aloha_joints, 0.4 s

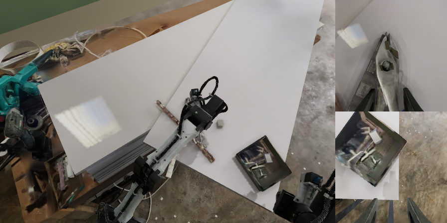R joints -6 79 99 -78 -2 -2, 307 -258 325, 53 -2 -85, -5 -100 -1, 42. L joints -20 133 145 -77 -29 -45, 518 126 237, 52 32 -79, 53 -85 0, 39. Camera 97 52 970, 46 21 -86, 42 -91 0
[-0.354, 2.326, 2.538, -1.337, -0.505, -0.791, 0.42, -0.103, 1.380, 1.731, -1.362, -0.035, -0.043, 0.45]

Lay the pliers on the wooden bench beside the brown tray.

[-0.349, 2.347, 2.575, -1.364, -0.497, -0.776, 0.42, -0.103, 1.380, 1.731, -1.362, -0.035, -0.043, 0.45]
